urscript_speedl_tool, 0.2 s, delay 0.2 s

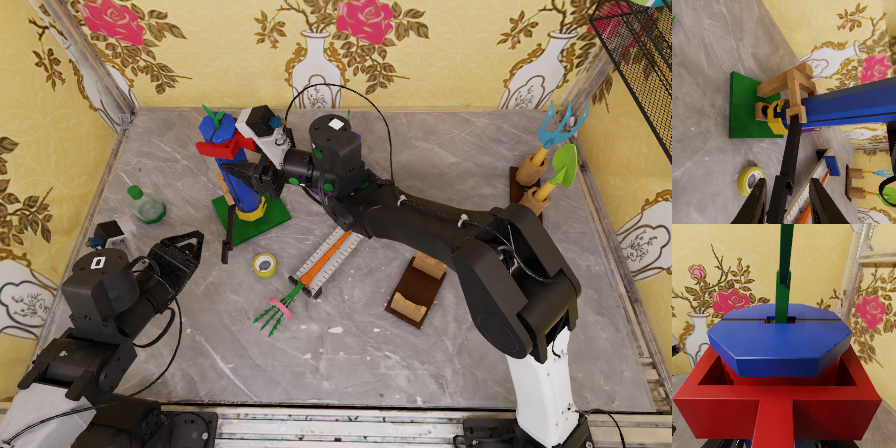R -176 476 397, -96 2 27, 27 -6 96, 48. L -252 559 277, 23 44 87, 58 -78 24, 30. Camera 726, -2 87 49, 100 2 0

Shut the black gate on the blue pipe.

speedl(in_tool([-0.009, 0.021, 0.020, 0.00, 0.00, 0.00]), a=5) # right
rq_move(240) # right
speedl(in_tool([0.000, 0.000, 0.000, 0.00, 0.00, 0.00]), a=5) # left
rq_move(170) # left
